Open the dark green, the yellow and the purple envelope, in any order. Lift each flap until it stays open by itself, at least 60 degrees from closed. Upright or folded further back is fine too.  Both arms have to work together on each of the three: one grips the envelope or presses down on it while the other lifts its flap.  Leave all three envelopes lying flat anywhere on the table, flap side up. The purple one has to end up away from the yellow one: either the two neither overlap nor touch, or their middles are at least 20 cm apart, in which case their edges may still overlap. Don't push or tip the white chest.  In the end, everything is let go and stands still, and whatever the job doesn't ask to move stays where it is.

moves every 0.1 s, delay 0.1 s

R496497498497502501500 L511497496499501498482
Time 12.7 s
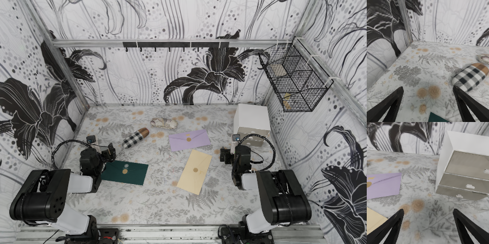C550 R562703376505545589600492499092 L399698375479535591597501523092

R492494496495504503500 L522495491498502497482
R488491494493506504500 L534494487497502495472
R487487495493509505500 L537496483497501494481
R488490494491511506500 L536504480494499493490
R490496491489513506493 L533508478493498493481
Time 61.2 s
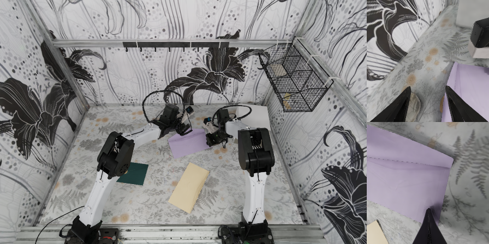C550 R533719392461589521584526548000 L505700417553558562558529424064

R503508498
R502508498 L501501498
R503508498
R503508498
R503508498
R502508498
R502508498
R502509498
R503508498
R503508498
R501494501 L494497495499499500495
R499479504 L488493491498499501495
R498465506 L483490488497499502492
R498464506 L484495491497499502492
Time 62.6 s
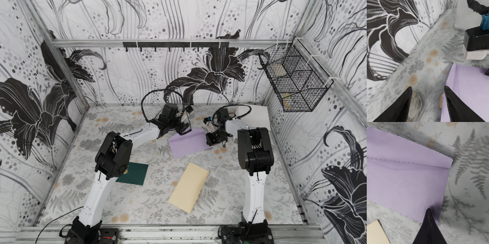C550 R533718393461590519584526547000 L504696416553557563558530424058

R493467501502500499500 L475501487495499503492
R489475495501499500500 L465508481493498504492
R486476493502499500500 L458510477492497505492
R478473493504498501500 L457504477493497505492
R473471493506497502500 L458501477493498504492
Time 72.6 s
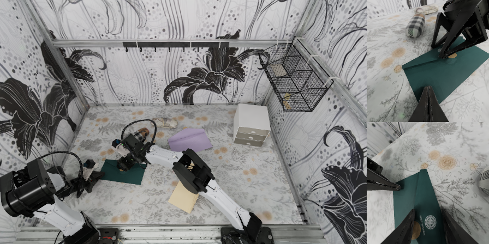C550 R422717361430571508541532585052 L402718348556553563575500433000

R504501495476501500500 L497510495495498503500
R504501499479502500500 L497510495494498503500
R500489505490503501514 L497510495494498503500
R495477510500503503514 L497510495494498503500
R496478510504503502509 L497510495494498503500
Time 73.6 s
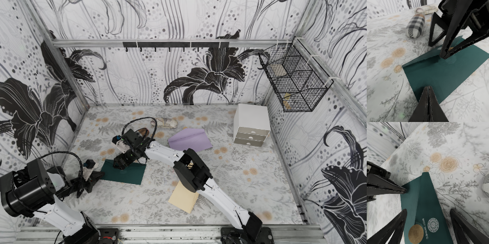C550 R420715361429570502541539583083 L402718348556553563575500433000

R502483513530503499500 L497510495494498503500
R502485511530503499500 L497510495494498503500
R502486512530503498500 L497510495494498503500
R505484515529502498500 L497510495494498503500
R507482519529502497500 L497510495494498503500
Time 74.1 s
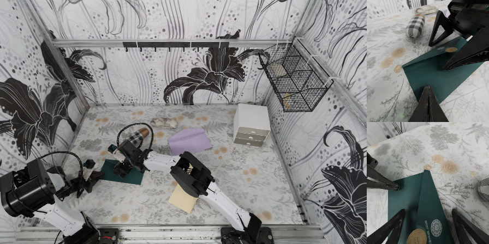C550 R420718359432569524540507591087 L402718348556553563575500433000

R509477525528502498500 L497510495494498503500
R512475530529503496500 L497510495494498503500
R514477535528503495495 L497510495494498503500
R516479536526504493495 L497510495494498503500
R517480536520504492492 L497510495494498503500
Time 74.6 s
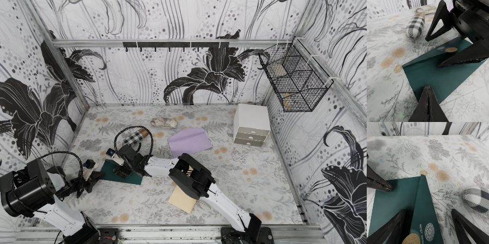C550 R420716363431560540537483591085 L402718348556553563575500433000

R518482537515504492492 L497510495494498503500
R518480537508504493492 L497510495494498503500
R517477536503504495492 L497510495494498503500
R511470529502504498492 L497510495494498503500
R504463521502502502492 L497510495494498503500
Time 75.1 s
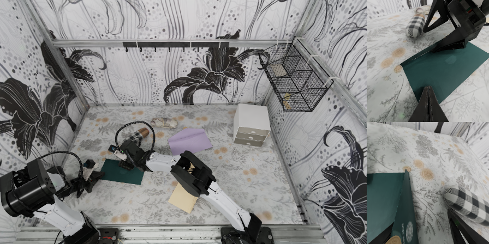C550 R424715372437562547537471588070 L402718348556553563575500433000

R498458514503501504495 L497510495494498503500
R495453516505501507500 L497510495494498503500
R494449518506501508500 L497510495494498503500
R492447518507501510500 L497510495494498503500
R491445518507501511500 L497510495494498503500
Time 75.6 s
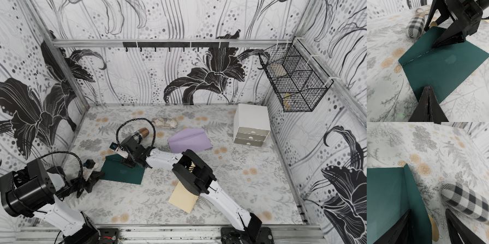C550 R426715373441567545536472589064 L402718348556553563575500433000

R491445518507501511500 L497510495495498503500
R490443517507501511500 L497510495495498503500
R489442516507501512500 L497510495494498503500
R489446514507501511500 L497510495494498503500
R490450512507500511500 L497510495494498503500
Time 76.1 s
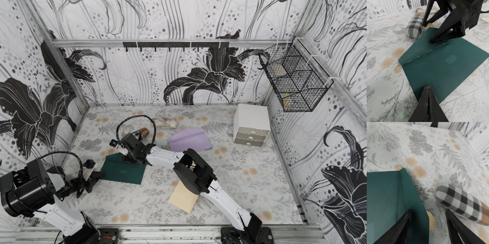C550 R427712375441566546537472589064 L402718348556553563575501433000

R490450512507500511500 L497510495494498503500
R490450512507500511500 L497510495494498503500
R490451511507500511500 L497510495494498503500
R490451511507500511500 L497510495494498503500
R490453510507500510500 L497510495495498503500
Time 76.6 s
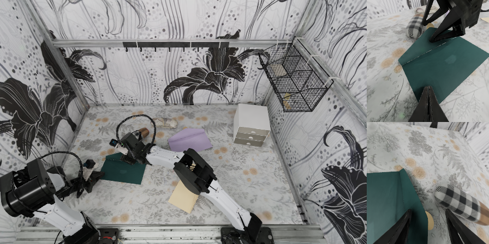C550 R426711376441566546537472588064 L402718348556553563575501433000

R491456509506500510500 L497510495495498503500
R493462506505500508500 L497510495494498503500
R495471502504500505500 L497510495494498503500
R497481500502500503500 L497510495494498503500
R498491500 L497510495494498503500
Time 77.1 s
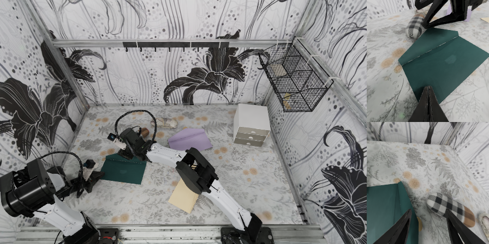C550 R424701379436558550540470587064 L402718348556553563575501433000

R500501498 L497510495494498503500
R501507498 L497510495494498503500
R501508498 L497510495494498503500
R501508498 L497510495494498503500
R501508498 L497510495494498503500
R501508498 L496510496495498503500
R501507499 L496510496495498503500
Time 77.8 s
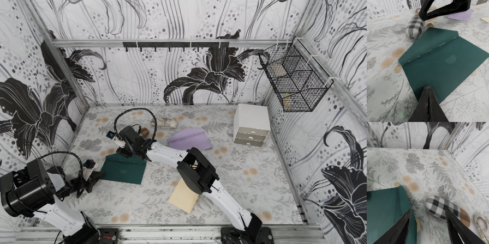C550 R424698379435557551541470586064 L402718348556553564575501433000

R501507499 L497510495494498503500
R501506499 L497510495494498503500
R501505499 L497510495494498503500
R501505500 L497510495494498503500
R509486498 L499487501494498503500
R518469495 L501464506494498503500
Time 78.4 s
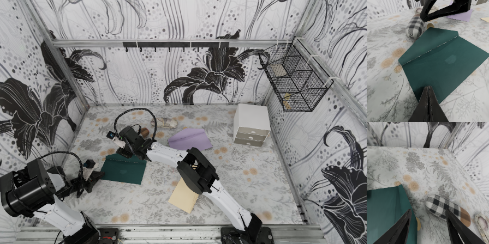C550 R424699379436558550540470586064 L402718348556554563575500434000

R529461491 L503459504495498503500
R537453490 L510458501
R535456493502500503500 L514467497501501494500
R531474494502499503500 L520464491502501493500
R525492494 L523458490504502493500
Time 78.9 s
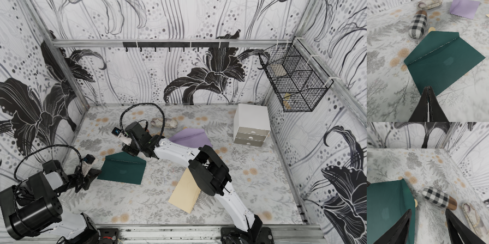C550 R435687376437559551542471586064 L402710346548564560577501437000

R520504493 L525453491506502494500
R516502495 L525458491505503493500
R508492498503498503500 L520470494503503492500
R505490500504498504500 L517474496503503492540
R503491501504498505500 L514474499504503493540
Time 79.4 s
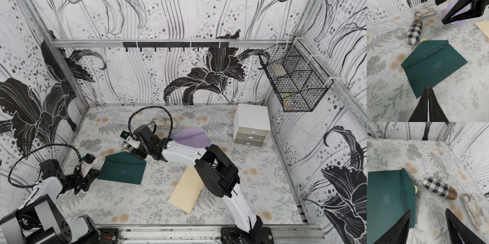C550 R443692373438562549541472587064 L407701341548564559578500437009

R504497500504498504500 L513471502507503494533
R504500500503498503500 L512470505508503495511
R504498501503499503500 L511471506508503495505
R503495501503499503500 L510471506509503496500
R503495501503499503500 L509471507509502496500
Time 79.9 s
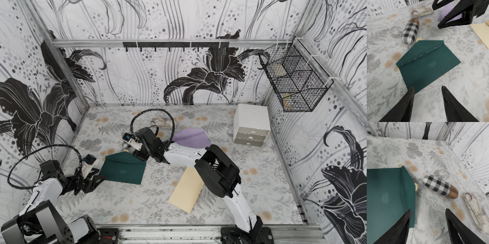C550 R445695372438561549541472587064 L409699339550565558578497437049

R503496501503499503500 L509470507509503496500
R503495501503499503500 L509472507509503496500
R502493501503498503500 L508474508509503496500
R501490502503498503500 L508475508509503496500
R500489502503498503500 L507476509509503496500
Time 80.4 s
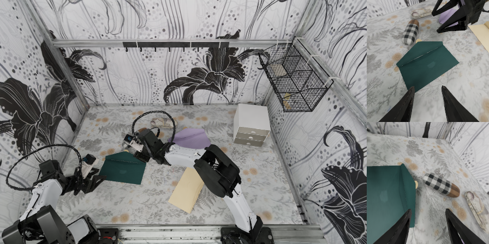C550 R446697372438561549541472587064 L410698338549565558578497437049

R500490501503499503500 L507476509509503496500
R500490501503499502500 L507476509509503496500
R501491500502499502500 L507478508509503496500
R500492501 L508483506507503495500
R500495501 L507489503505503495500
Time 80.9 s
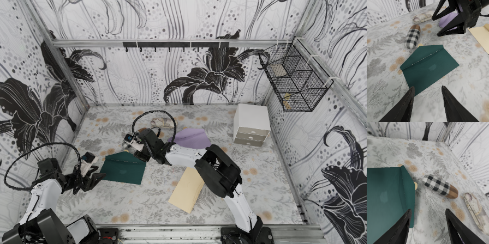C550 R446695373436558550541471587064 L410694340549563560577500437049

L505493502503502496500
R500502499 L503496501502501497500
R500502499
R501502499
R501502499
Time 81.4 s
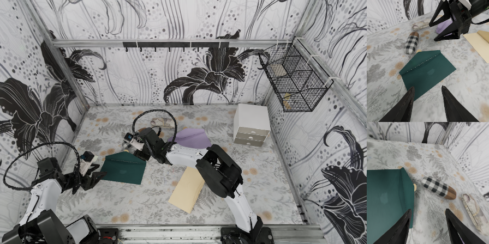C550 R445694373435557550541470586064 L412691341553558562576499435049

R500502499 L499502500
R500502499 L499502500
hold
hold
hold
hold
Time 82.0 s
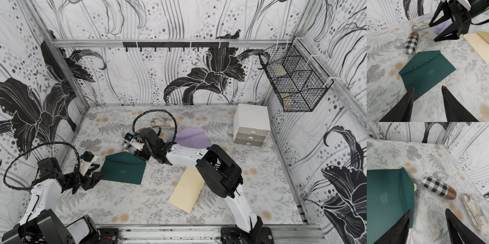C550 R446694373435557550541470586064 L412691341554558561576499435049

hold
hold
hold
hold
hold
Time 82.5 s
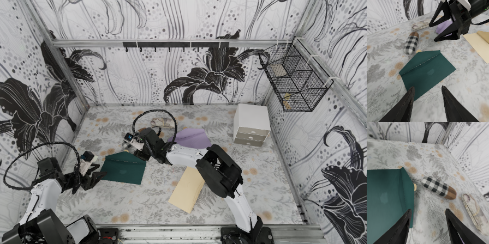C550 R446694373435557550541470586064 L412691341554558561576499435049

hold
hold
hold
hold
hold
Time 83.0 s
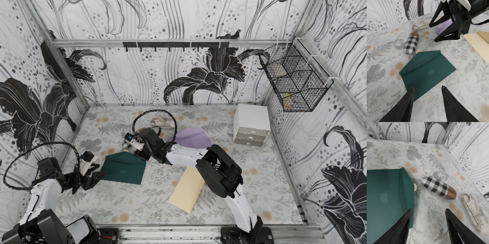C550 R446694373435557550541470586064 L412691341553558562576499435049

done
